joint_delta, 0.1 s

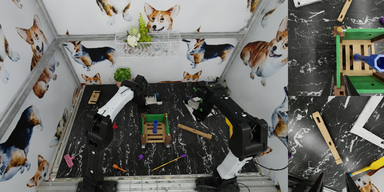R joints 10 98 87 -77 5 -32, 313 -265 153, 3 -9 -100, 66 -74 9, 36. L joints -27 119 112 -68 27 59, 367 20 167, -1 -50 -86, -100 2 1, 19. Camera -130 61 891, 64 -1 -76, -3 -100 -1

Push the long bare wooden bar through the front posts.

R519541453530535408501 L500502492506496498499
